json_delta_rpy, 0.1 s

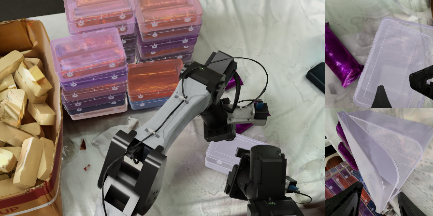R 252 -227 64, 75 -3 -66, -60 40 -69, 61. L 318 -228 70, -20 -41 -89, -96 25 10, 0. Camera -95 32 929, 52 -12 -84, -22 -98 0

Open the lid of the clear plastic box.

{"right": {"position": {"x": 0.0, "y": 0.4, "z": 0.0}, "grip": 0.65}, "left": {"position": {"x": 1.8, "y": 0.0, "z": -1.2}, "rotation": {"roll": -0.2, "pitch": -0.2, "yaw": 0.3}}}
